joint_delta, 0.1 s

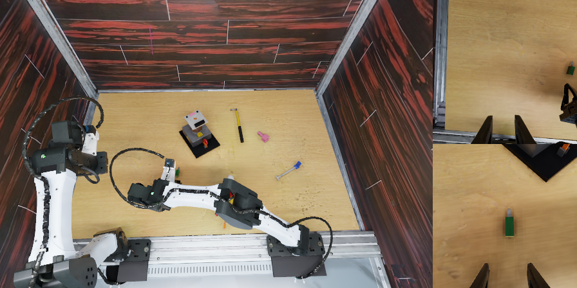R joints 75 139 113 -56 42 81, 240 140 49, 67 -8 -74, -15 -99 -3, 38. L joints 11 64 71 -75 3 6, 230 342 230, 38 3 -93, 8 -100 0, 26. Camera -108 -8 936, 50 -3 -86, -3 -100 1

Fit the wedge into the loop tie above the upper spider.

R500507503487520497501 L500500500500500500501
